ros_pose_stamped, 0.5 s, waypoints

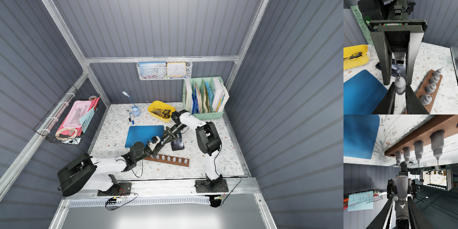R 246 -6 152, -50 74 -46, -83 -56 1, 27. L 235 4 132, 54 -80 -28, -83 -56 0, 20. Camera -130 -60 892, 63 -1 -77, -3 -100 -1
right_pose: {position: {x: 0.2461, y: -0.0060, z: 0.1525}, orientation: {x: -0.752, y: 0.406, z: 0.461, w: 0.240}}
right_gripper: {position: 0.0270}
left_pose: {position: {x: 0.2347, y: 0.0042, z: 0.1315}, orientation: {x: 0.706, y: -0.377, z: 0.530, w: 0.281}}
left_gripper: {position: 0.0199}

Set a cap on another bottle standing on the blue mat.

right_pose: {position: {x: 0.2598, y: -0.0410, z: 0.1620}, orientation: {x: -0.762, y: 0.429, z: 0.433, w: 0.221}}
right_gripper: {position: 0.0277}
left_pose: {position: {x: 0.2380, y: 0.0164, z: 0.1194}, orientation: {x: 0.745, y: -0.346, z: 0.507, w: 0.259}}
left_gripper: {position: 0.0147}
